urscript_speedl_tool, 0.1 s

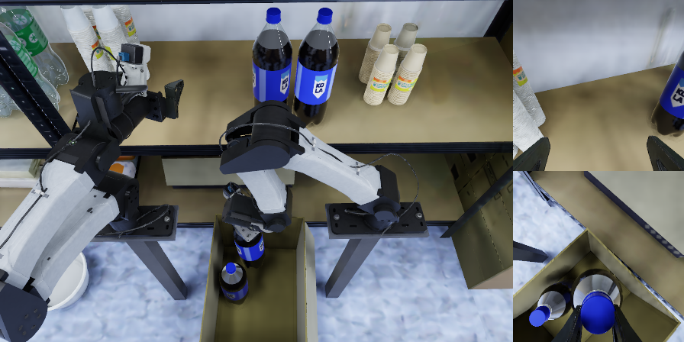R -44 917 430, -32 85 41, 73 -5 68, 28. L -208 529 567, 33 20 92, 94 1 -34, 91. Camera 1331, -1 84 54, 100 1 0

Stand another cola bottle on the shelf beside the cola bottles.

speedl(in_tool([0.157, 0.002, -0.190, 0.02, 0.04, 0.01]), a=5) # right
rq_move(255) # right
speedl(in_tool([0.000, 0.000, 0.000, 0.00, 0.00, 0.00]), a=5) # left
rq_move(0) # left
